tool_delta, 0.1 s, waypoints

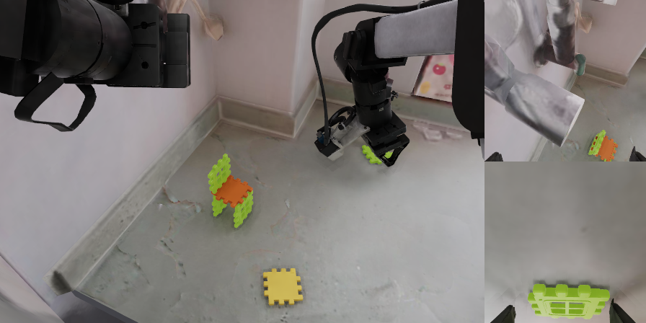R 259 476 513, 33 94 7, -25 2 97, 69. L -118 180 346, 4 55 84, 100 1 -6, 92. Camera 494, -2 70 71, 100 2 0

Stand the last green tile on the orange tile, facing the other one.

R501503502499500500501 L500500500500500500500
